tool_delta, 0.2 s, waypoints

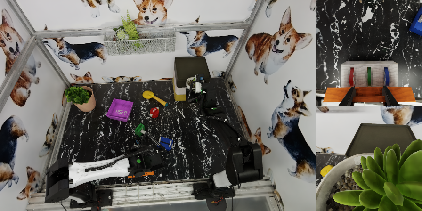R 189 714 593, -16 40 90, 98 -1 18, 81. L -100 845 232, -10 93 36, 99 5 13, 40. Camera 954, -1 83 56, 100 1 0

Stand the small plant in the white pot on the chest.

R567510497500508501482 L506499490498539491490
